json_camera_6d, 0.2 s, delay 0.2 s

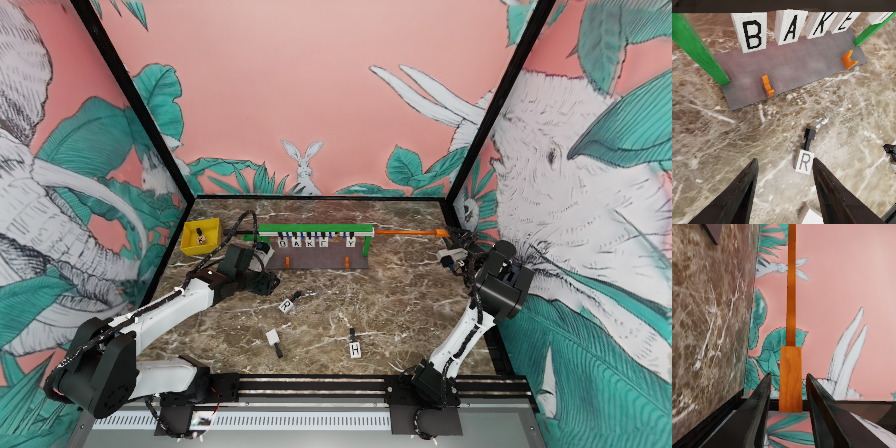R 378 28 935, -63 -61 48, 2 -64 -77, 37. L -210 178 868, 37 16 91, 90 16 -40, 57. Camera 897, 1 -63 -78
{"right": {"position": [0.378, 0.028, 0.935], "rotation": [-0.776, 0.478, -0.412, 0.018, -0.636, -0.771], "gripper": 0.037}, "left": {"position": [-0.210, 0.178, 0.868], "rotation": [0.210, -0.974, 0.084, 0.904, 0.161, -0.396], "gripper": 0.057}}

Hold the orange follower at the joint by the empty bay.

{"right": {"position": [0.378, 0.028, 0.935], "rotation": [-0.776, 0.478, -0.412, 0.018, -0.636, -0.772], "gripper": 0.037}, "left": {"position": [-0.190, 0.220, 0.859], "rotation": [0.508, -0.824, 0.250, 0.839, 0.409, -0.360], "gripper": 0.056}}
